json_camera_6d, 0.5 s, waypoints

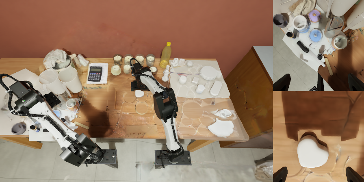R 32 -8 1039, 1 37 93, 100 -1 -1, 93. L -454 84 731, -34 19 92, 67 -64 38, 93. Camera 948, -1 -52 -86
{"right": {"position": [0.032, -0.008, 1.039], "rotation": [-0.007, -0.930, 0.366, 1.000, -0.010, -0.007], "gripper": 0.093}, "left": {"position": [-0.454, 0.084, 0.731], "rotation": [-0.661, -0.745, -0.090, 0.668, -0.639, 0.382], "gripper": 0.093}}

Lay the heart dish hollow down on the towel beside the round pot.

{"right": {"position": [0.025, 0.008, 1.070], "rotation": [-0.022, -0.926, 0.378, 1.000, -0.025, -0.002], "gripper": 0.094}, "left": {"position": [-0.454, 0.084, 0.731], "rotation": [-0.661, -0.745, -0.089, 0.668, -0.639, 0.382], "gripper": 0.094}}
